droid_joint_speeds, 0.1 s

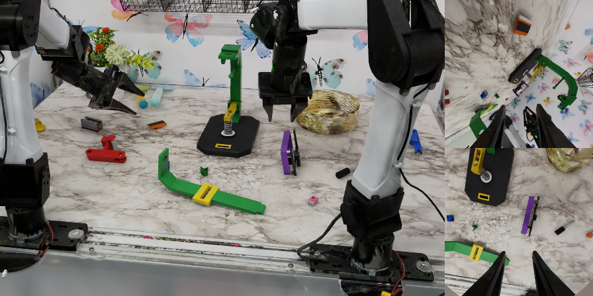R joints 35 85 71 -59 9 27, 269 -137 155, 32 6 -94, 15 -99 -1, 41. L joints 4 98 61 -29 51 -62, 368 205 116, 30 -75 -59, 68 -26 68, 43. Camera -722 -154 617, 87 12 -48, 14 -99 0

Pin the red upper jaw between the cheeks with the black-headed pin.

[-0.12, -0.10, -0.30, 0.20, 0.16, 0.33, 0.55, 0.11, -0.11, -0.05, -0.33, -0.37, -0.09, 0.53]
